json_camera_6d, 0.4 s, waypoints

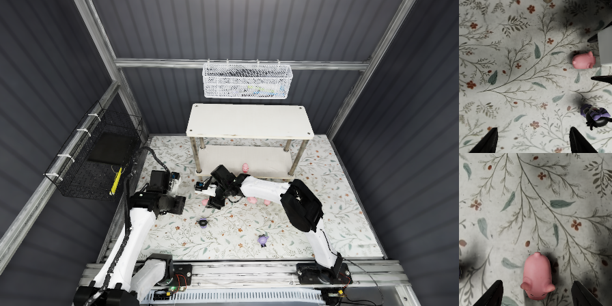R -96 218 909, -62 46 63, 8 -77 64, 64. L -220 203 792, 7 26 96, 98 16 -12, 66. Camera 885, 1 -64 -77
{"right": {"position": [-0.096, 0.218, 0.909], "rotation": [-0.783, -0.441, -0.439, 0.076, -0.768, 0.636], "gripper": 0.064}, "left": {"position": [-0.220, 0.203, 0.792], "rotation": [0.180, -0.952, 0.246, 0.981, 0.155, -0.117], "gripper": 0.066}}

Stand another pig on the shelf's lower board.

{"right": {"position": [-0.108, 0.234, 0.931], "rotation": [-0.778, -0.449, -0.440, 0.091, -0.773, 0.627], "gripper": 0.064}, "left": {"position": [-0.220, 0.204, 0.792], "rotation": [0.180, -0.952, 0.246, 0.981, 0.155, -0.117], "gripper": 0.066}}
